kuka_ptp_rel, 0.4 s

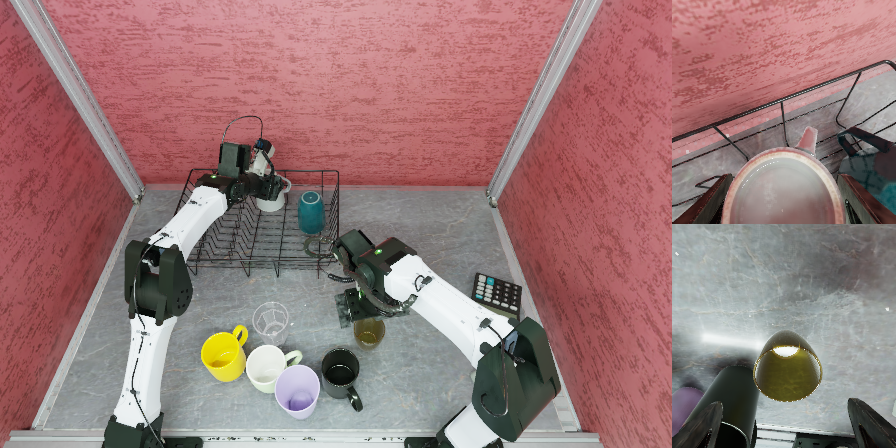R joints 36 90 76 -71 3 25, 244 -136 133, 9 1 -100, 20 -98 1, 93. L joints -15 139 129 -28 8 6, 635 119 152, 72 -32 -62, -41 -91 0, 73. Camera -107 -58 879, 63 -1 -78, 0 -100 1

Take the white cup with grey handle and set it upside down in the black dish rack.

R: PTP_REL {A1 -0.02, A2 0.46, A3 -6.42, A4 6.83, A5 0.00, A6 -0.02}
R: GRIP(92.8)
L: PTP_REL {A1 0.02, A2 -0.53, A3 -8.07, A4 9.36, A5 0.39, A6 -0.30}
L: GRIP(32.1)
